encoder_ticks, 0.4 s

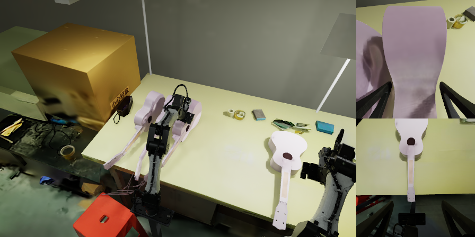R joints -14 78 97 -85 -7 -12, 271 -348 298, 43 2 -90, -1 -100 -2, 94. L joints 6 121 104 -33 11 12, 563 326 150, 65 -12 -75, -17 -98 1, 93. Camera -387 12 1136, 66 25 -71, 36 -93 0
1892,2933,3152,1082,1972,1917,94,2113,3427,3235,1673,2170,2182,93

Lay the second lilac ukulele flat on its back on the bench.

1892,2933,3152,1082,1972,1917,94,2119,3447,3230,1673,2174,2189,51
